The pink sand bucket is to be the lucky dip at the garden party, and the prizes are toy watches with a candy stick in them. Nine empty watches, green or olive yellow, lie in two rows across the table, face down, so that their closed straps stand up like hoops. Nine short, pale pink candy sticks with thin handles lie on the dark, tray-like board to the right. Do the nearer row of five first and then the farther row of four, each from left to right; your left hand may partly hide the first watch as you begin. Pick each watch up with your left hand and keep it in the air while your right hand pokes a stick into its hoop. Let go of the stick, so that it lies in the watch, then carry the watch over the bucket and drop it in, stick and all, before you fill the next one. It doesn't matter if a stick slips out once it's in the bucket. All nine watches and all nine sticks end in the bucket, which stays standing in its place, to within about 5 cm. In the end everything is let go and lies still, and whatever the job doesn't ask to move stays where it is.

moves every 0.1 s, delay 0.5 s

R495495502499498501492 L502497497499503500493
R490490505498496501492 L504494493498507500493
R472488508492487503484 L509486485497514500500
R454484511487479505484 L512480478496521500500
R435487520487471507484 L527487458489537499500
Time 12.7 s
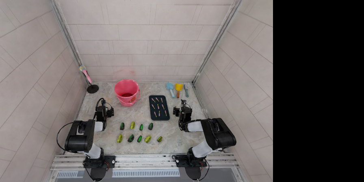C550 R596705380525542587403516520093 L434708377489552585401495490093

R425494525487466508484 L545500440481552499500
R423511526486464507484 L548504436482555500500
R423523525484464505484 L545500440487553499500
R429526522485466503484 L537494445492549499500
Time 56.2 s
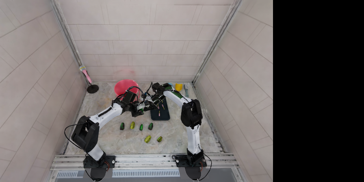C550 R513686358429560463515462409005 L512687358563574524479487597051

hold
hold
hold
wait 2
R501501501501500500523
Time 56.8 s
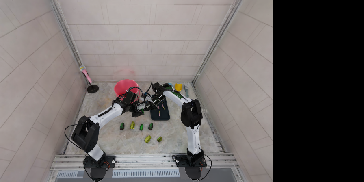C550 R513686358429560463515461409005 L512687358563574523480487597051

R501501501500500500523
R502501499500499500517
R502500498
R509500500 L500501497
R517500502501498500500 L499501496499502500490
R529503513503505500500 L491501492497502501490
R539505524505511501500 L483499490495502502490
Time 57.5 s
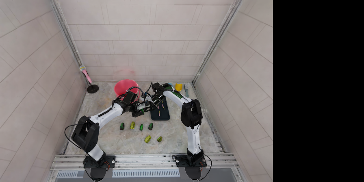C550 R513686358429560463515462409027 L512687358563574523480487597051

R537505527509525502500 L475487492494501503490
R529497526514536503500 L467475499494499504490
R524489518517542503500 L471454514497498502490
R519484519519543503500 L477438526500497500490
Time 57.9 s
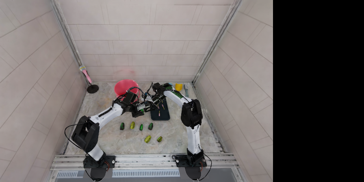C550 R518687360428560465513461409027 L512687357563575522480488597051

R523490521517545501500 L479439540503496499490
R526497521515546500500 L478454549503495499490
R530501520514547498500 L473482558501493501490
R533499519514548497500 L470497564500492501490
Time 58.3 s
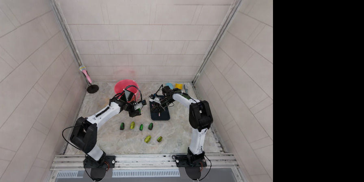C550 R531693360423563492481464409027 L504678361560576523476490596051

R533497517514548496500 L469504566501492501490
R535497514514548496500 L469504567502492501490
R537499512514549495500 L472503563503493500490
R540500510513549495500 L475504560504493500490
